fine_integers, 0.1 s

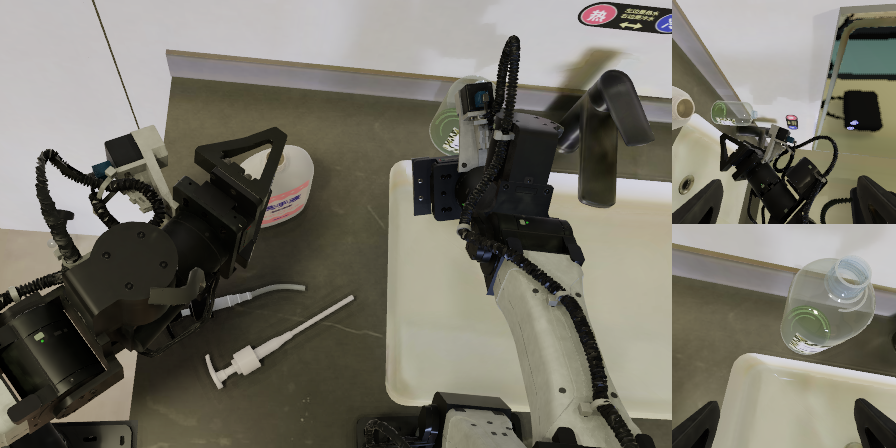R 320 -254 103, 65 -1 -76, 9 -99 9, 91. L 242 -19 269, 77 -61 -18, 14 -11 98, 93. Camera -3 -11 851, 31 -11 -94, -3 -99 11
32048,-25418,10275,28898,1817,10709,9107,24176,-1894,26852,16193,7837,6569,9251

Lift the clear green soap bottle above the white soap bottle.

34607,-26842,12070,28403,278,12634,9140,24745,-1996,26822,15833,9226,6387,9352
